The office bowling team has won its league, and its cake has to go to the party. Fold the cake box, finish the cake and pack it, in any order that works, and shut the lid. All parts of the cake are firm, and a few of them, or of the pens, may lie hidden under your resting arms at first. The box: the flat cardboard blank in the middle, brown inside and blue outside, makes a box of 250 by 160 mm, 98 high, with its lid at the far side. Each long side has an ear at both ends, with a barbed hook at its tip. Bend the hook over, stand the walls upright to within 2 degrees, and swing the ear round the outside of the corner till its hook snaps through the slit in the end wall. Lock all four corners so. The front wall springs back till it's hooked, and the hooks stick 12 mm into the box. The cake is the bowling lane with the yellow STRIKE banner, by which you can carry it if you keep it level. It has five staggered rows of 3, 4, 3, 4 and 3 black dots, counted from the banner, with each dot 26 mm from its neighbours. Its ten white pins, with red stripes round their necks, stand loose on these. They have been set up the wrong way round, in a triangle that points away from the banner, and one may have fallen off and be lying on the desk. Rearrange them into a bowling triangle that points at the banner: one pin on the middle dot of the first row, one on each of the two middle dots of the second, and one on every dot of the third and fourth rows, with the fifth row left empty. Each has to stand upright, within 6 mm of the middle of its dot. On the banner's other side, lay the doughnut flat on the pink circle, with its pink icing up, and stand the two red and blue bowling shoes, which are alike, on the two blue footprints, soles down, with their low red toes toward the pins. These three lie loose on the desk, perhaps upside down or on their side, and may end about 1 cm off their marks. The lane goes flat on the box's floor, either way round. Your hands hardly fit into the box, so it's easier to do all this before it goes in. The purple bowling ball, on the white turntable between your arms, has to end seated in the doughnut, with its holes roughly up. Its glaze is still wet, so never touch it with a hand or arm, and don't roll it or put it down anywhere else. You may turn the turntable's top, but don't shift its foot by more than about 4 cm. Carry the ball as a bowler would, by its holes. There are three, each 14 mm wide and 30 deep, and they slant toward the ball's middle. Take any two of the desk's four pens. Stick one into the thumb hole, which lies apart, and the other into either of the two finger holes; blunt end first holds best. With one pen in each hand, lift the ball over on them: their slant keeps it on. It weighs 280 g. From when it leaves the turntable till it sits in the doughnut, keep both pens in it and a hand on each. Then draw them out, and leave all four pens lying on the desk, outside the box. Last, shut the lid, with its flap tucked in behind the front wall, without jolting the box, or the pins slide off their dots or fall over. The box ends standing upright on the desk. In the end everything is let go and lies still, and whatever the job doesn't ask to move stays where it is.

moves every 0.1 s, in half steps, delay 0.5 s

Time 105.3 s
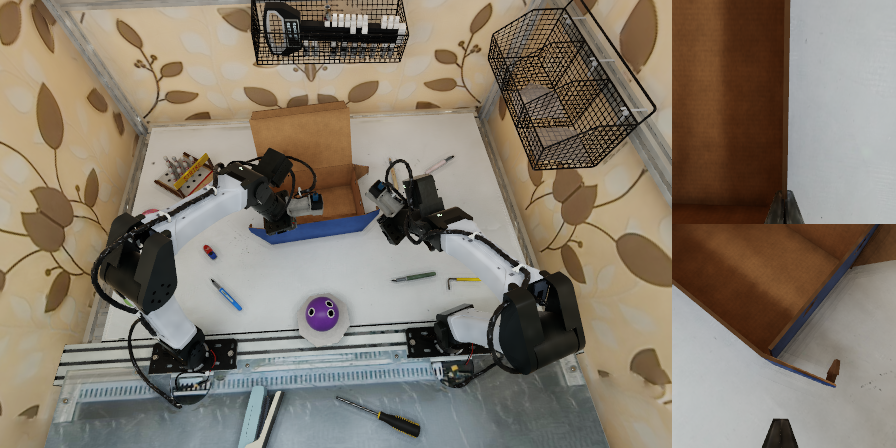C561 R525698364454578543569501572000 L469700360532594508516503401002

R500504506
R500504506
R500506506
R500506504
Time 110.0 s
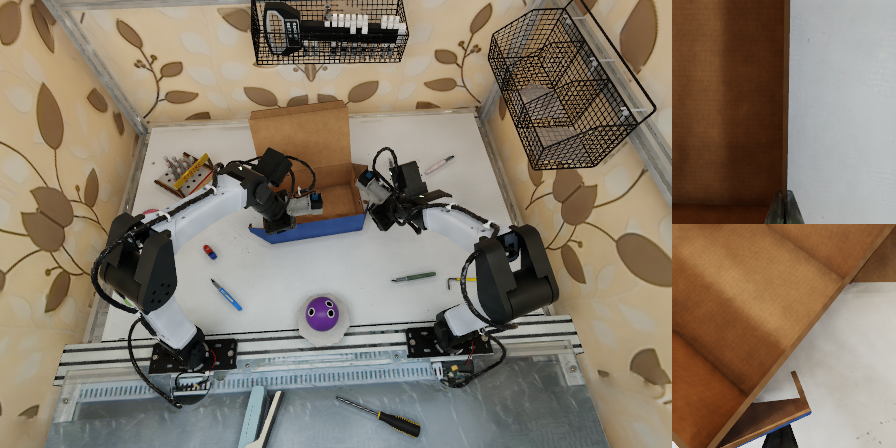C561 R519704376454579540568501574000 L469700360532594508517503402002

hold
R494496500 L502500500
R488494499 L506500500
R484492499 L508500501
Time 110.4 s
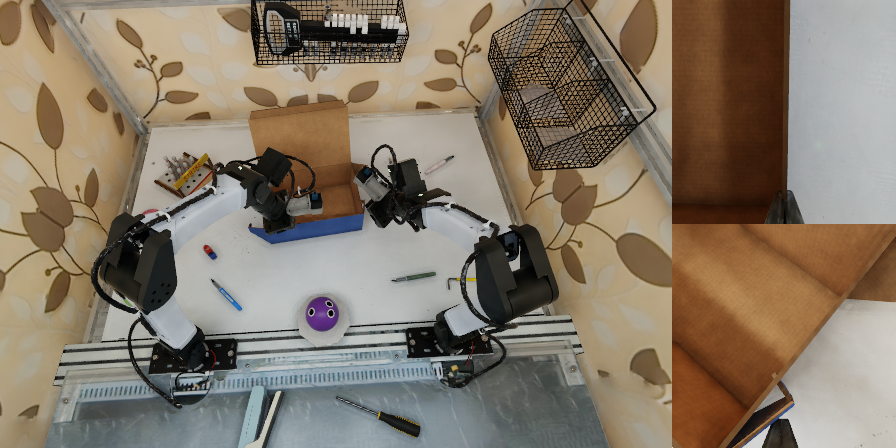C561 R518702377453577543567500574000 L469700361532594509517503402002

R482490499 L512500501
R482492499 L512498501
R476492496 L518500501
R472492494 L522498501
R468492492500494504500 L526498502
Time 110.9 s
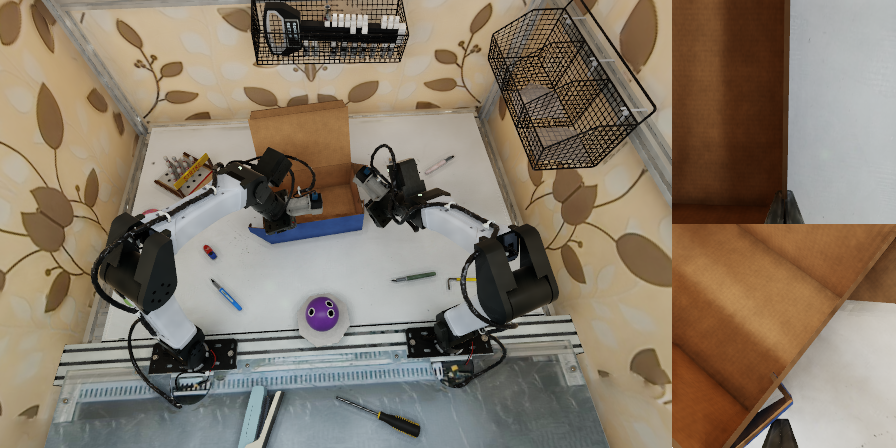C561 R517701377453577543568500573000 L469700361532594508517503402002

R470492492500492506500 L526498502
R473492490498492506500 L524498502
R477494490498492506500 L522498501
R477494490498492506500 L522498501
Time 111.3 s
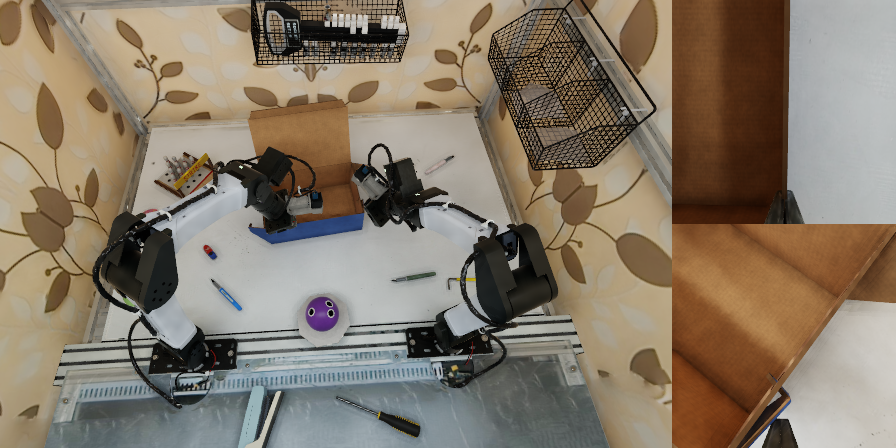C561 R517701378456578544570499572000 L469700361532594508518502402002

R477494490498492506500 L522498501
R477494490498492506500 L522500501
R477494490498490506500 L522498501
R477494490498490506500 L522498501
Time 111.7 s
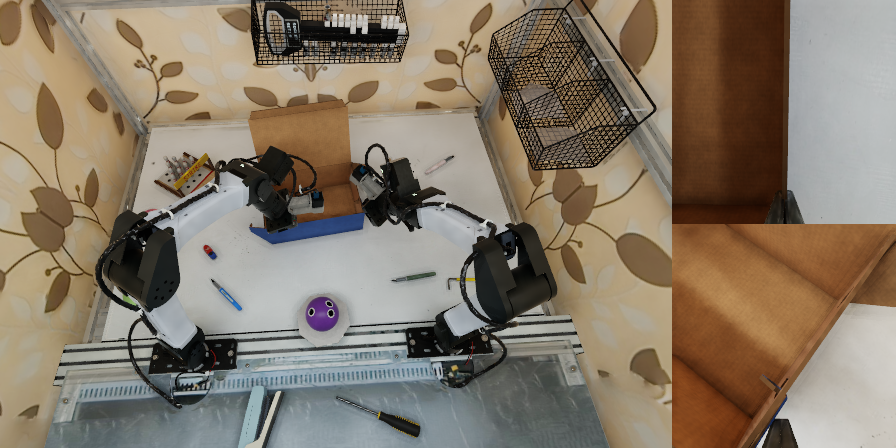C561 R516701378457578545570498571000 L470700361532595507518501402002

R477494488498490506500 L522498501
R477494488498490506500 L522498501
R477494488500490506500 L522498501
R477494488500490506500 L522498501
R477494488500490506500 L522498501
R497494492500490506500 L516500499
R516494493500490506500 L508498499
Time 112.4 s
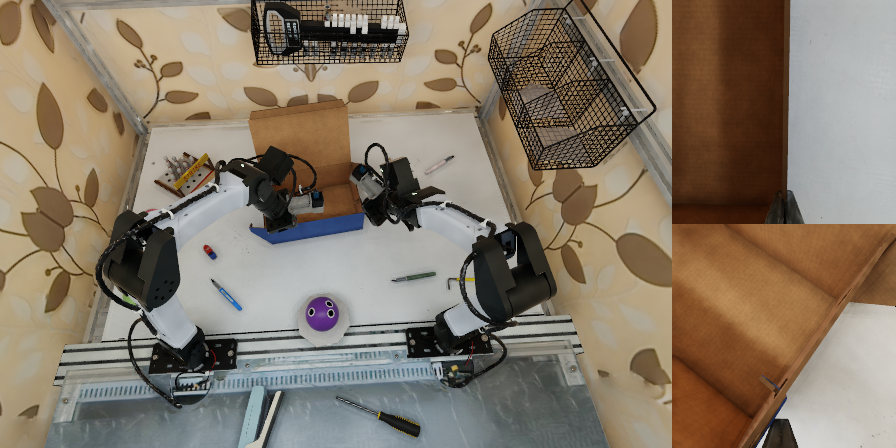C561 R516701378457578545571498571000 L470700361532595507519501402002

R534486500499486508500 L502500498
R550480505499484508500 L496500496
R539462523501474508500 L496500496
R524448532502466506500 L496500496
R511460521498466504500 L496500498
R505486520492460503500 L496500498
R507508520486456503500 L496500498
R511518513484466501500 L496500498
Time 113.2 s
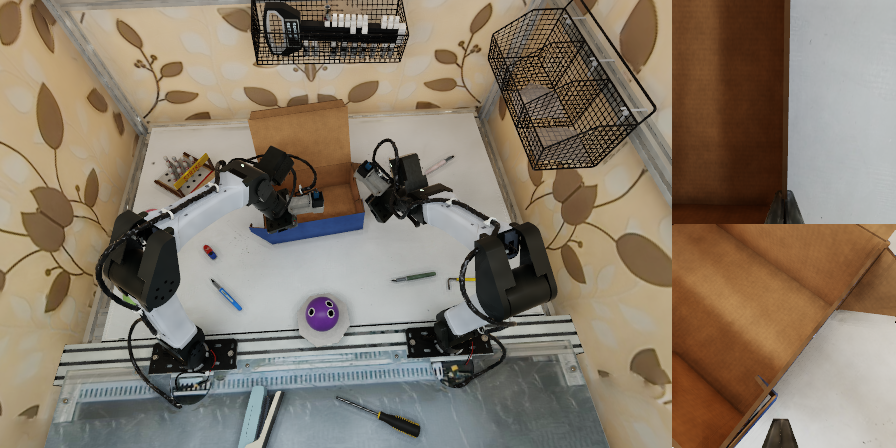C561 R518698381450575544567500575000 L470700361532595507518501402002

R511524521488464503500 L496500498
R507526522488462505500 L496500496
R506526526488466505500 L498500496
R512538531488466503500
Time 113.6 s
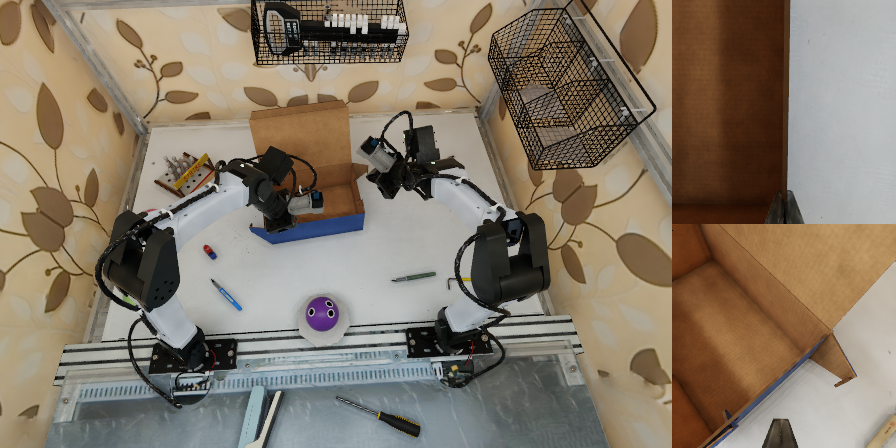C561 R517686392439568541553497585000 L470700361532595507518501402002

R516542527486464499500 L496500498
R516540525486466499500 L496500498
R519560519484466497500 L496500498
R522578507482466497500
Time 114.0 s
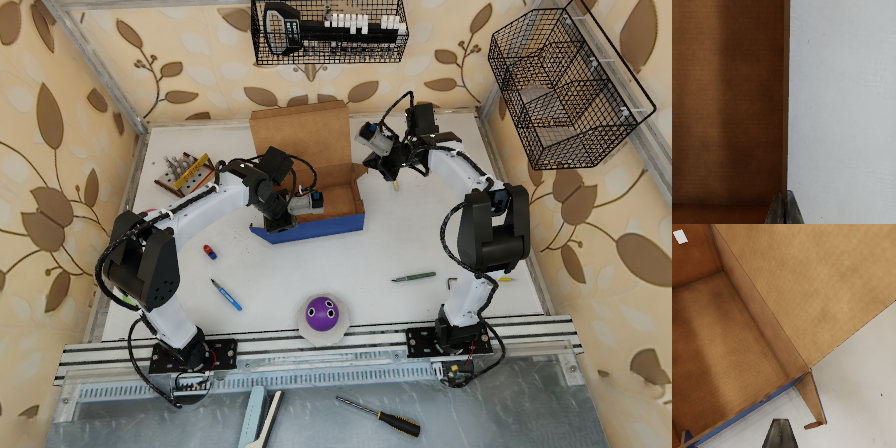C561 R515684402430564531537496593000 L470700361532595507517501402002

R522578501480468497500 L496500498
R529584484478480495500 L496500498
R532580466476488494500 L496500498
R535570460476496492500
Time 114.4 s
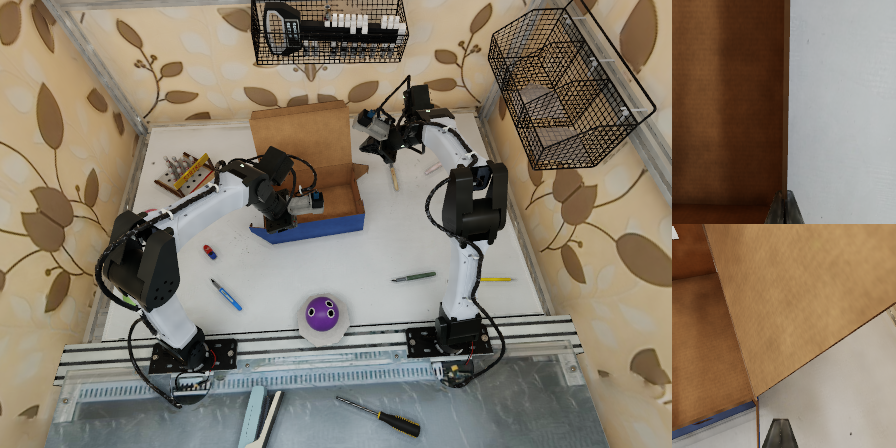C561 R513686415424562522520491597000 L470700361532595507517501402002

R532566464476498492500
R532570466474502492500
R528558468474502498500
R524548466472502502500
